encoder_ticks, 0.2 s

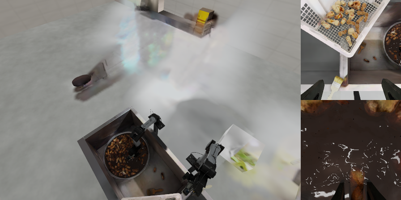R joints 12 163 71 23 1 3, 406 -218 -275, 36 6 -93, 15 -99 -1, 32. L joints 13 77 99 -84 7 11, 275 345 312, 49 -1 -87, 1 -100 2, 92. Camera 532 257 1447, -37 -47 -80, -78 62 0
2182,3900,2858,2311,2057,2080,32,2198,2919,3173,1093,2127,2170,92

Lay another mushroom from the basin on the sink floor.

2184,3900,2858,2307,2065,2084,32,2198,2919,3173,1093,2127,2170,92
